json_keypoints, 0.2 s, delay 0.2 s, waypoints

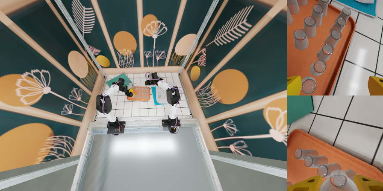R 477 -58 126, 44 58 -69, 39 -81 -44, 31. L 329 115 141, 3 -72 -69, -91 -31 29, 69. Camera -167 -11 946, 49 0 -87, -3 -100 -2
{"right": {"points": [425.0, -127.4, 209.2, 467.5, -37.3, 137.6, 487.2, -78.8, 115.3]}, "left": {"points": [326.4, 202.2, 224.2, 289.2, 101.7, 154.2, 369.8, 129.0, 128.6]}}

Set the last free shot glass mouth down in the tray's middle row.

{"right": {"points": [360.4, -155.7, 239.8, 409.9, -49.2, 208.3, 426.6, -71.8, 181.8]}, "left": {"points": [299.9, 202.1, 239.6, 272.0, 79.1, 216.4, 347.3, 103.6, 172.6]}}
